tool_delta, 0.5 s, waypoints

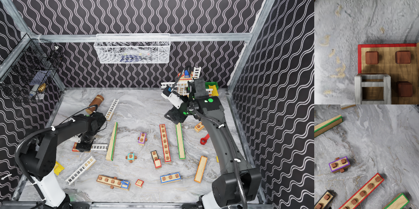R 54 634 461, -56 72 42, 59 -2 81, 70. L -400 866 401, -49 87 0, 4 2 100, 45. Camera 914, -1 79 62, 100 1 0

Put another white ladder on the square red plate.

R500500500500500500499 L503502467499501498500
